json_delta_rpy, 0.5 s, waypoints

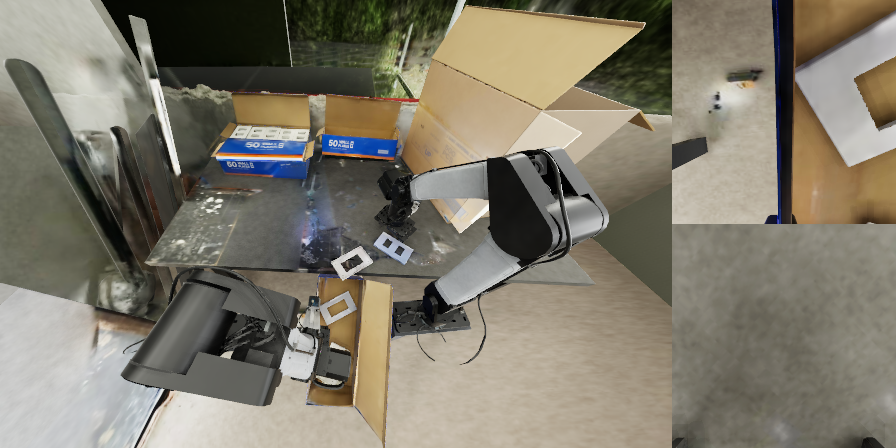R 276 -252 15, 16 -16 -97, -80 -60 -3, 79. L 5 36 -122, 42 -5 -90, -14 -99 -1, 4. Camera -86 -3 559, 59 -8 -80, -8 -100 4

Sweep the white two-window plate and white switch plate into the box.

{"right": {"position": {"x": -4.6, "y": 8.0, "z": -0.8}, "rotation": {"roll": 0.0, "pitch": -0.1, "yaw": -0.8}}, "left": {"position": {"x": -0.1, "y": -0.2, "z": 0.0}, "grip": 0.00}}
